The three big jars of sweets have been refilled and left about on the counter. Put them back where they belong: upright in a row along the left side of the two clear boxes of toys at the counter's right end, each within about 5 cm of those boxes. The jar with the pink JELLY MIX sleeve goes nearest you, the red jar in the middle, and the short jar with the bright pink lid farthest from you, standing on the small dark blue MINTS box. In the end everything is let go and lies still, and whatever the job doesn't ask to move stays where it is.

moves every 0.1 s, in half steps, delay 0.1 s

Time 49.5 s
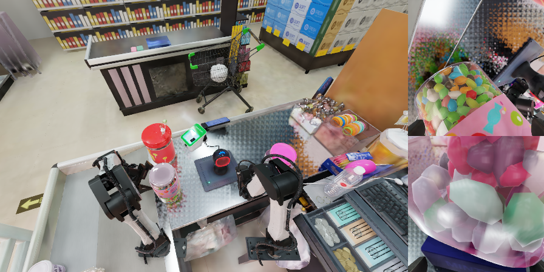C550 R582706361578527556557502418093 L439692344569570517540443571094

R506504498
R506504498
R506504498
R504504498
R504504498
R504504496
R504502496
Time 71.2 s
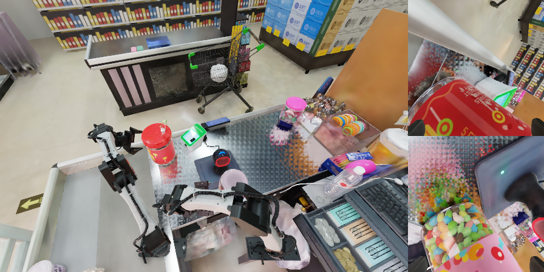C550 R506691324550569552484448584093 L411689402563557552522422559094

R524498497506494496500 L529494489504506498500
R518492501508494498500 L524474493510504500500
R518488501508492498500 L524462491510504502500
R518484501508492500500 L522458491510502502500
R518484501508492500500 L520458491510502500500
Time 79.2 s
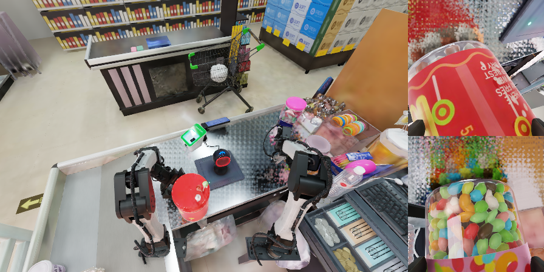C550 R626693376575565511499485599094 L475690328570567476564455563094

R571512565508508504500 L488514455459472518500
R575512562506508504500 L488512455457470516500
R569514557506508504500 L488510457459472516500
R575516556506510502500 L492510462459468512500
R578520552502510502500 L498510464461464510500
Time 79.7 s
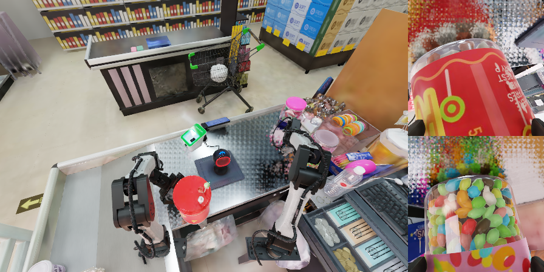C550 R639692384576565506505484599094 L475690323570568478556468577094

R570522547502510502500 L500508468464466508500
R574522544502510502500 L515508473464460506500
R574524538502512502500 L531508477462454504500
R572522533502512502500 L559508489462454500500
R567524525502512502500 L580506502464456498500
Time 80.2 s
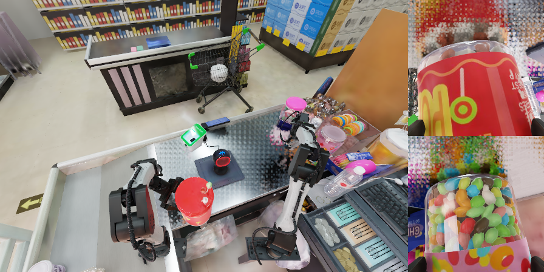C550 R653691393576565500513485598094 L478692318571569484537484591094

R549526514500508502500 L577504514468462496500
R530528507500506502500 L577504524470466495500
R518528505 L578506536474468497500
R514528507 L576506538478474495500
R514528507 L580504544482476495500
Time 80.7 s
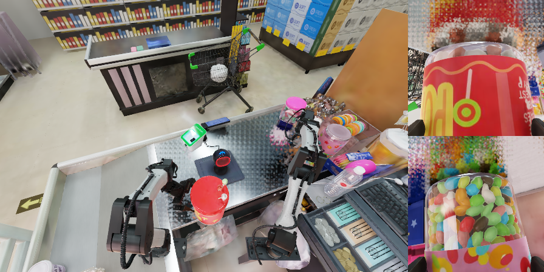C550 R658691395576565498515486598094 L492692318572567483526496596094

R514528507 L574504546486478495500
R514528507 L564504543488480497500
R514528507 L558506545490482498500
R514528507 L550508542490484498500
R512526507 L546508542490488500500
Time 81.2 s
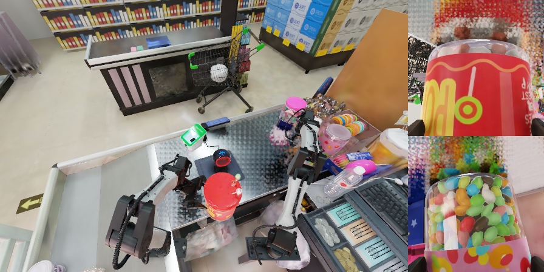C550 R658691395576565497515486598094 L504692321574565484520502598094

R512526507 L538508540494490500500
R512526507 L534506542496490500500
R512526507 L530504541500492500500
R514526507 L528504541500492500500
R512526507 L528504541502494500500
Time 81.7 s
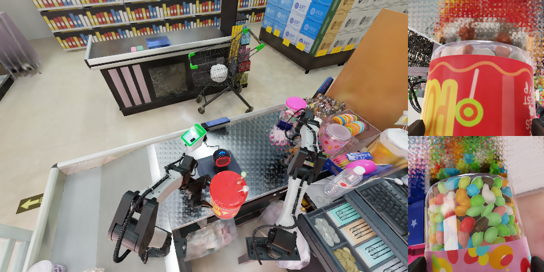C550 R658691395576565497515486598094 L510692323575564482517507598094

R512526507 L528504541502494500500
R512526507 L528504541502494500500
R512526507 L522504539502494500500
R512526507 L518504539504494502500
R512526507 L514504537504496502500
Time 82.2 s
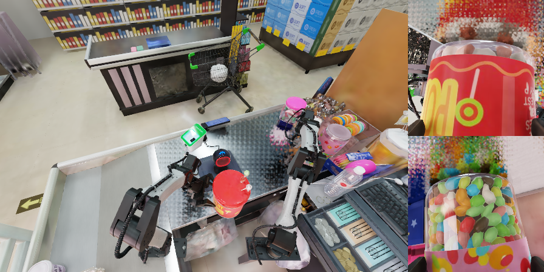C550 R658691395576565497515486598094 L512692324575564482516509598094

R512526507 L512504537504496502500
R512526507 L512504537504496502500
R512526507 L510506535504496502500
R512524505 L510506533504496502500
R510518504 L508506532504496502500
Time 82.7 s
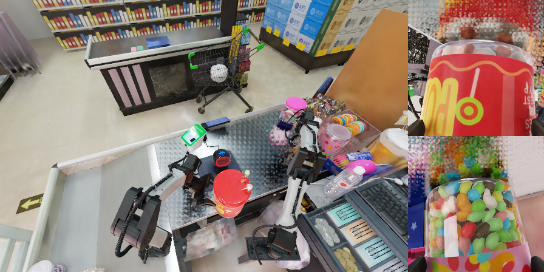C550 R658693395575566496516487598094 L513692324575564482516509598094

R508504506 L510506533504496502500
R506496506506500500500 L508506532504496502500
R506496506506500500500 L508506532504496502500
R504496506506500500500 L508506532504496502500
R504496506506500500500 L510506533504496502500
R504496506506500500500 L508506532504496502500
R506496506506500500500 L509506528504496502500
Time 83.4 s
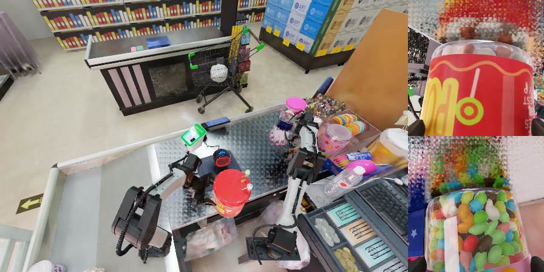C550 R659695394575566496516488598094 L513692325575563482516509598094

R504496506506500500500 L507506524506496502500
R504496506506500500500 L507506524504496502500
R504496506506500500500 L505506524504496502500
R504496506506500500500 L505506524506496502500
R504496506506500500500 L505506524506496502500
R504496506506500500500 L505506524506496502500
R504496506 L505506524506496502500
R504496506 L505506524506496502500
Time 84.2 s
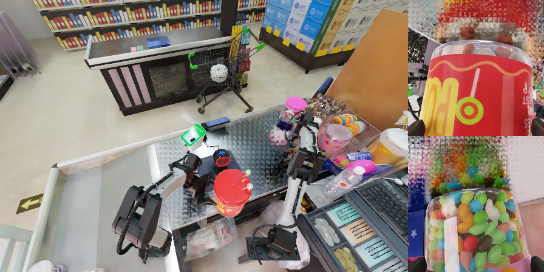C550 R659695394575566496517487598094 L513692325575563482515509598094

R502496506 L505506522
R500496506 L503506518
R500496506 L501506512
R500496506 L500506508
R498496506 L500506506
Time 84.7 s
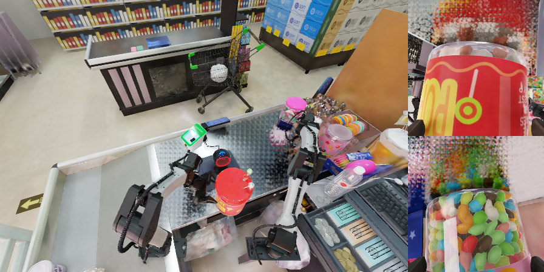C550 R660695394575566496517486598094 L514692327576563484514507599094

R498496506 L500506506
R500494506 L498506504
R500496506 L498506504
R478480507 L482494507
R458466508 L465484510
R434454507 L453476512
R414440504502500502500 L444472507
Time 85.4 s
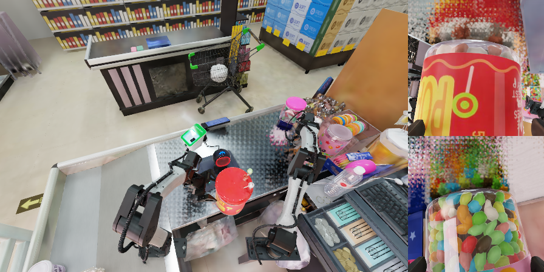C550 R659696395575566496518485597094 L513690331576564488513504599094

R392430501504498506500 L446486493494502502500
R378416498508496510500 L453496484492500502500
R376410494511496515500 L459502484492498500500
R402420491509498512500 L471500481492500498500
R404434487509498514500 L471498485494500498500
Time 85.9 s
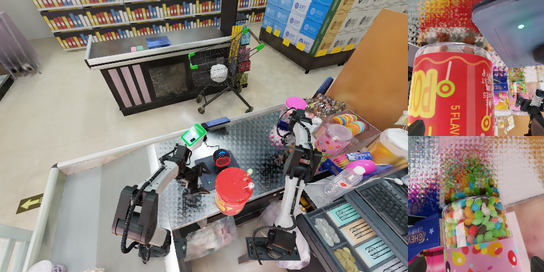C550 R645690396572570500520481596094 L505687337576564495508499600094

R397448483505500518500 L471496485494498496500
R383448480507498520500 L467494488494496496500
R397446485507496516500 L475494485494498496500
R393438483509496516500 L477492483494500494500
R393434483509498518500 L477490483496500494500
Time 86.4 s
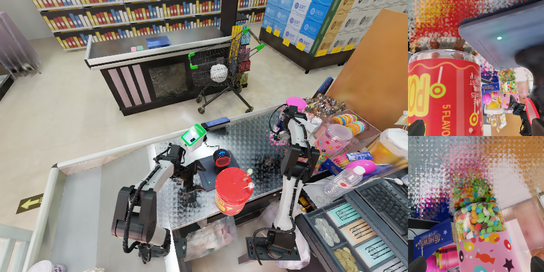C550 R630685396565576504523475594094 L499687341577564501503495600094

R383438478509500520500 L473490487496498494500
R399446479505498516500 L479490483494500494500
R395442479509498516500 L481488483496500494500
R393438475509498516500 L481488485496500494500
R385436471511498519500 L477486489496498494500
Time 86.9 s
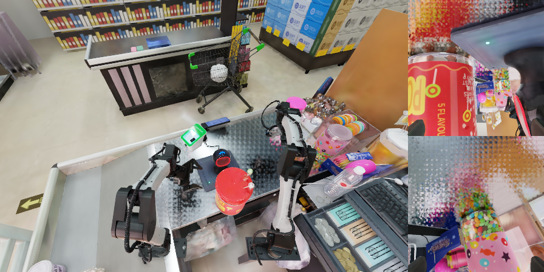C550 R617681397559580508526471592094 L495687343577563505499493600094

R399444473507496516500 L483486485496498494500
R397448471507496516500 L483488483496500494500
R395450471507498516500 L483488483496500492500
R385448467507498518500 L479486487498498492500
R401450469505496516500 L485488483496500492500
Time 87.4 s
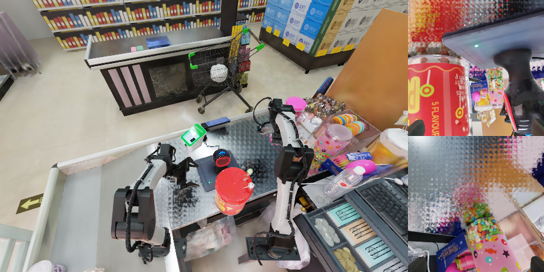C550 R603676397552584515530466589094 L491686346577562511494490599094

R400446465507496516500 L487488483496500494500
R400444463507498516500 L487486483498500494500
R390442461509498518500 L483486487498500492500
R404448463505496514500 L487486485498500492500
R404446461507494514500 L489486485498502492500
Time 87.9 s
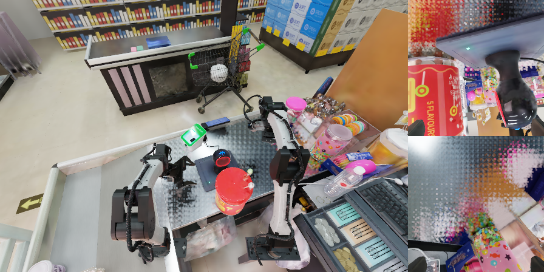C550 R587671397545587521533462587094 L487685348577561515491488599094

R404444459507494516500 L491488484496502492500
R394438459509494516500 L487486485496500492500
R408444460507494514500 L489490483496500494500
R406446457507494514500 L491492482494502494500
R406442455509494516500 L491490484496502492500
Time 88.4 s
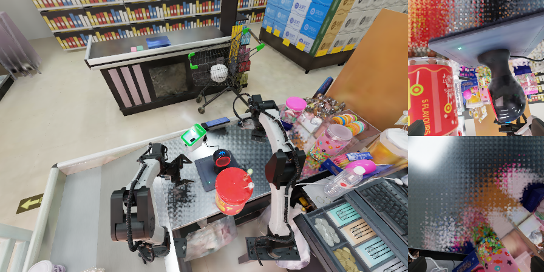C550 R573667396538588526534460585094 L484684350578560519488485598094

R398436453511494517500 L489490485496502492500
R414440454507492514500 L491492484494502492500
R412442450507492514500 L493494482494502492500
R412442450507492514500 L493496482492502492500
R400436447509490514500 L491496484492502492500
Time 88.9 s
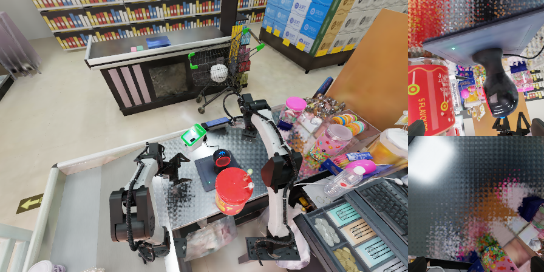C550 R558662393532589532536457583094 L481683352578559522486481597094

R414438450509490512500 L495496482492502492500
R414434446509490514500 L495496482492502492500
R417434442509490514500 L495496482494502492500
R409432438511488515500 L493496484494502492500
R423438442509488512500 L495496484494504492500
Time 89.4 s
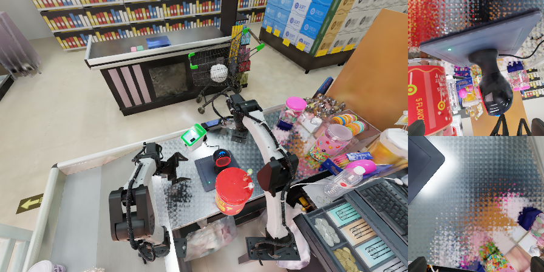C550 R544659390525589537535456583094 L479682353578558524485480597094

R423438438509488512500 L495496484494504490500
R425442434507488512500 L495496484494504490500
R415444428507486512500 L495496484492502490500
R429450433506488510500 L497494482492504492500
R431452429504488508500 L499494482492504492500
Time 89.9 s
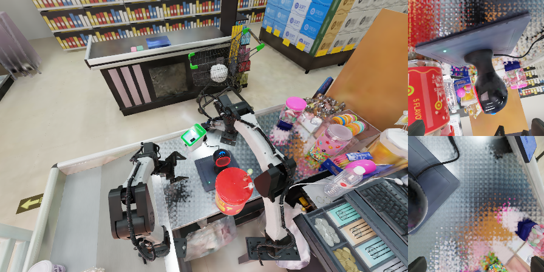C550 R529653384517588544532453582094 L477682355578557526484478596094

R434454423504488508500 L497494482494504492500
R426452416504484508500 L495496482494502490500
R439452425506486506500 L497496482492502490500
R448454419506486504500 L499496482492504492500
R450460416504486502500 L499496482492504492500
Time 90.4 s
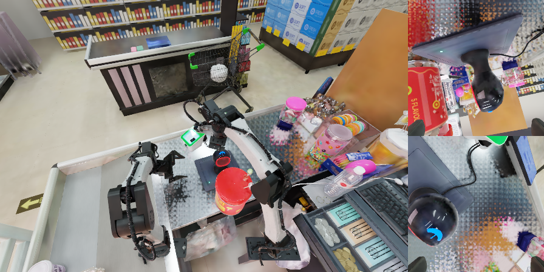C550 R515650376510588547528453583094 L476681356578556527483477596094

R442464407504484500500 L497494482494504492500
R456466420504486498500 L497496480492502492500
R466472416504486494500 L499494480492502492500
R472476413504486492500 L499494482494502492500
R468478404504484490500 L497492484494502492500
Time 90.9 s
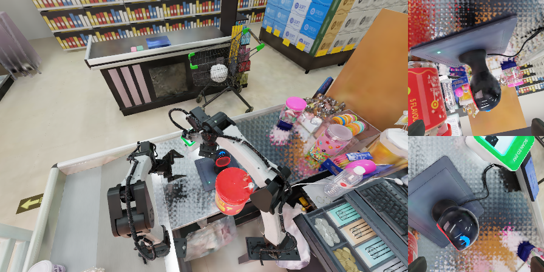C550 R503649365505588548521452586094 L474681357578556528483475595094

R472474417506486492500 L499494482494502492500
R482482417506486490500 L499492482494502492500
R492490414507488484500 L499492480494502492500
R489496403507484482500 L497490482494502494500
R488488419507486486500 L499490480494502494500
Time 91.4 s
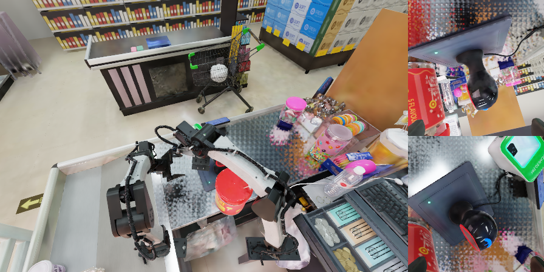C550 R495652352505588548511452587094 L473680357577556530482474595094

R500496422507486484500 L499488480494500494500
R510506424507488478500 L499488476494498496500
R512520412507484472500 L497486476494496496500
R508506426507486480500 L499486476494498496500
R517510433507486478500 L499480476496494498500
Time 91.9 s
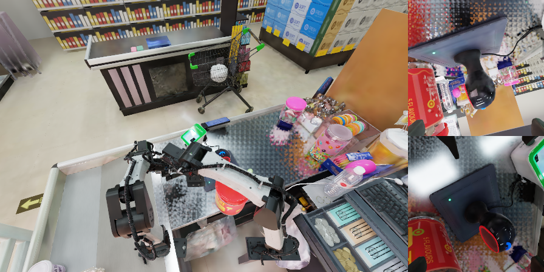C550 R490659339510587548496452588094 L472679358577556531481473594094

R527514439509490476500 L499478474496492500500
R533528433509488470500 L497474474498490500500
R525516443509488478500 L497484474496492502500
R529518447509488476500 L495492472494488502500
R536522456509490474500 L495496472492486502500
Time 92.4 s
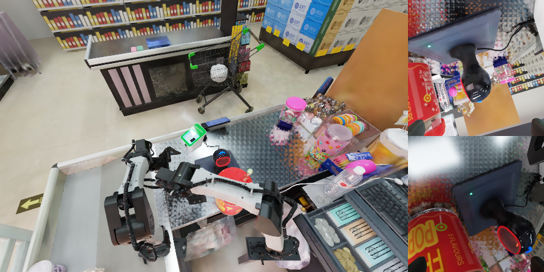C550 R492669328520585548483455588094 L471675358575555535478471593094

R542536450509490470500 L495492472494484504500
R532522457509490476500 L495494476494486502500
R536524464509492476500 L495496476494486502500
R538528468509492474500 L495498474494484502500
R546540466507492470500 L495498474496484502500
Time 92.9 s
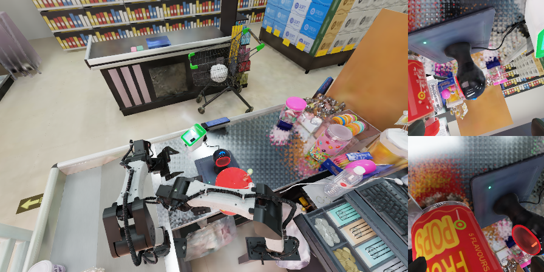C550 R497678321531582549475458587094 L471671357572556541471470591094

R542538468507492470500 L497496474496484502500
R529522477507492476500 L497502480496488502500
R529516487507492480500 L499508480494490502500
R530510493507492484500 L499510482494494502500
R534510494507492484500 L499510480494494502500
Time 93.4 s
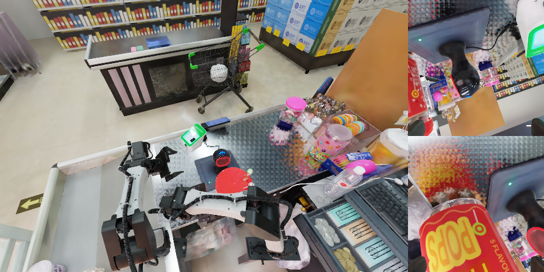C550 R502686318539578549471460587094 L470669356568556547465469588094

R532506494507492486500 L499510480496496502500
R528502495507492488500 L499508480
R528498497507492488500 L501510480
R526494497507492488500 L501510480496496502500
R526494497507492488500 L501510480
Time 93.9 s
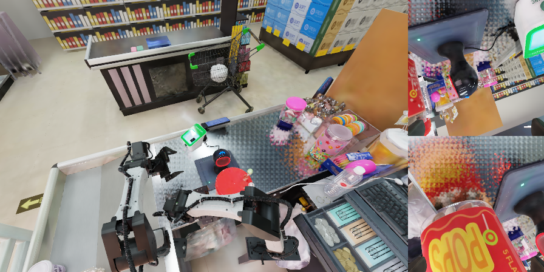C550 R505691317542577549469461587094 L470669356567556548463469588094

R526492495507492488500 L501510478
R524488495507492488500 L501512480
R520482495506492490500 L501514480
R518480497506492490500 L501514480
R518480495506492490500 L503514480
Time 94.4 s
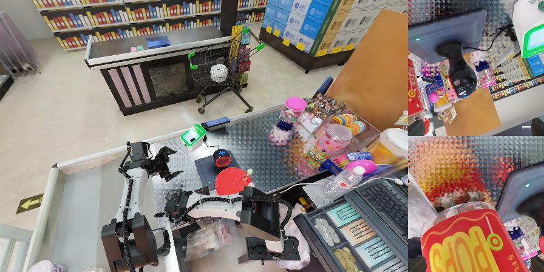C550 R506693317542576549469461587094 L469668356566556549462469587094

R518480495506492490500 L503514480
R520480495506492490500 L501514480
R520480495506492490500 L503514480
R520480495504492490500 L503514478
R518478495504492490500 L503514478
R518478495504492490500 L503512478
R518478495504492490500 L503512480
R518478495504492490500 L503512480
R518478495504492490500 L503512480
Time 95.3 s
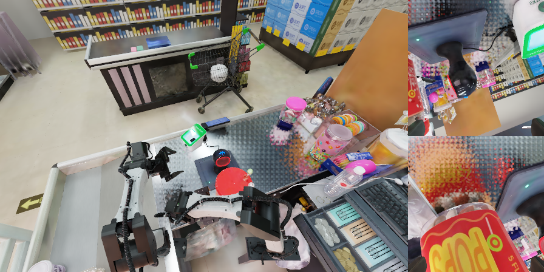C550 R506693317542576550469461586094 L469668356566557549462469587094

R520478495504494490500 L503512480
R518480495502494492500 L503512480
R514480495502496492500 L503510482
R512484493500496494500 L501508486
R512486493500496494500 L500506490
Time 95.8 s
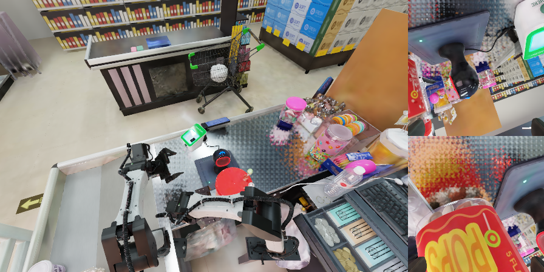C550 R507692318543574552467459585094 L470669354566557550462469587094

R510488492500496494500 L500506492
R510486492500496494500 L500506492
R508486492500496494500 L500506494
R508488492500496494500 L500504494
R510488492498496494500 L500504494
R510488492498496494500 L500504496
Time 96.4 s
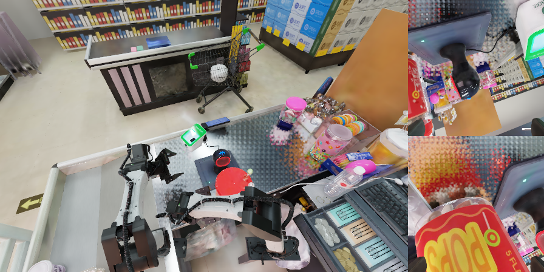C550 R508692318543574552467459585094 L470669354566557549462470587094

R510488492498496494500 L500502496
R510488492498496494500 L500502496
R522498493498496494500
R536510498
R544514502498496492500
R540512508498496494500
R535506512496494494500
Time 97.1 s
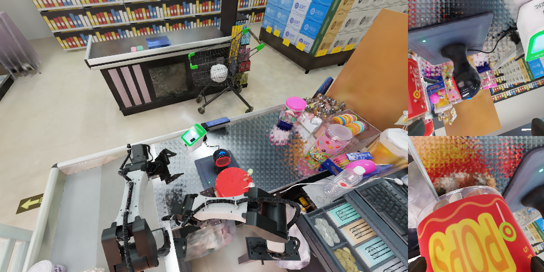C550 R514692317545572553462462584094 L470670353566558549461470587094

R550504510492494490500
R567502513487492483500
R579500518485490481500
R587500522481486481500
R591502524479484479500
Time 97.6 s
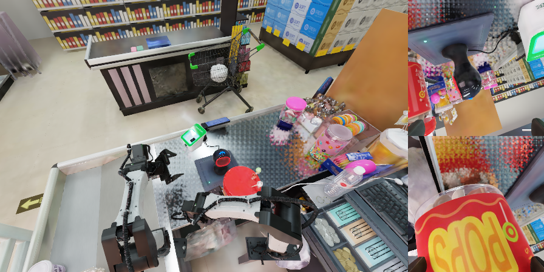C550 R524692319546571552456467584094 L470670353566558548462470588094

R573502523483484481500
R569504527483484481500
R571506531483482481500
R565506533487484483500
R568504539487486481500
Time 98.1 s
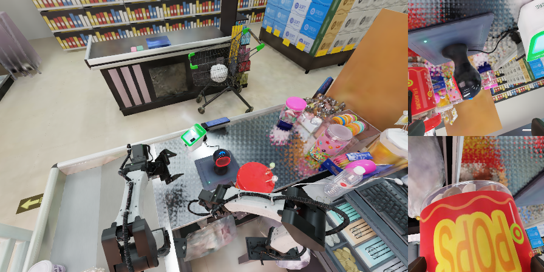C550 R540692323549572548448480583094 L470670353566558548462470588094

R568504547487488481500
R558504547491490484500
R557502555493490484500
R555502563493492484500
R547500562497494488500
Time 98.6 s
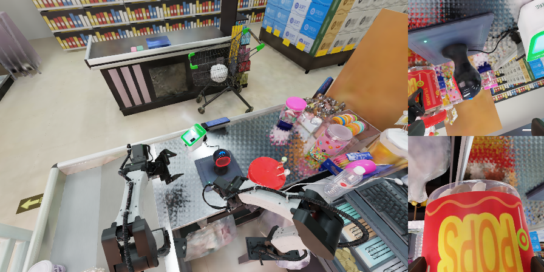C550 R554692329555571544444492582094 L470670353566558548462470588094

R547502570498496490500
R544500578498496490500
R538500576500498492500
R536500584502500494500
R534498594504502494500
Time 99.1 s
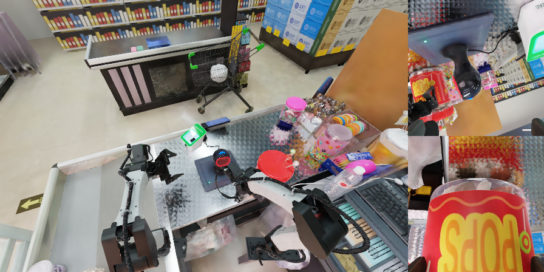C550 R566692339561569539446500584094 L470670353566558548462470588094

R528496593506502496500
R529494601508504498500
R531494606510504498500
R527494599512506501500
R531494606514506501500
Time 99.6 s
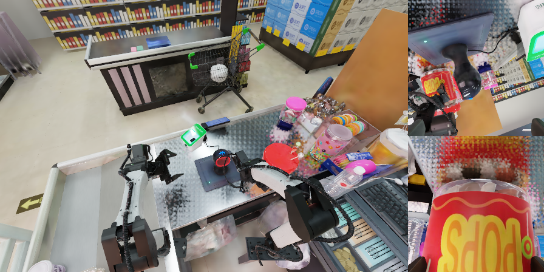C550 R574692350565568533450505587094 L470670353566558548462470588094

R533496610514508501500
R529496605516508503500
R533496610518508503500
R537496610518510503500
R535496604518508503500
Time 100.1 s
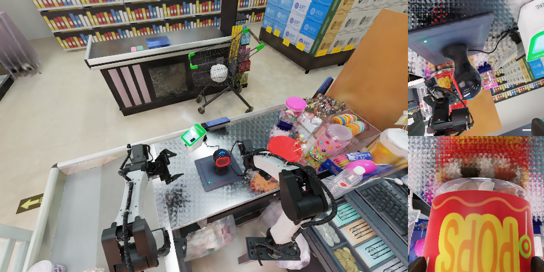C550 R581692362568567529456505590094 L470670353566558548462470588094

R541498608520510505500
R543498606520512505500
R539500600518510505500
R545502602520512505500
R549504600518512505500
